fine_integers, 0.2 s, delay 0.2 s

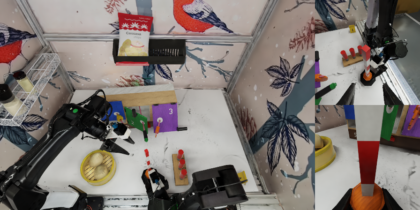R 119 -11 72, 87 44 -25, 45 -89 1, 42. L 149 65 306, -29 -81 -51, -94 34 0, 39. Camera -116 -31 883, 63 -2 -77, -1 -100 2
11887,-1133,7174,-22180,-5437,-17294,4195,14935,6535,30599,12644,-17970,7144,3931

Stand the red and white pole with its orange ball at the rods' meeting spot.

11921,-1564,5997,-22002,-5021,-17726,0,14926,6530,30608,12641,-17967,7144,4032
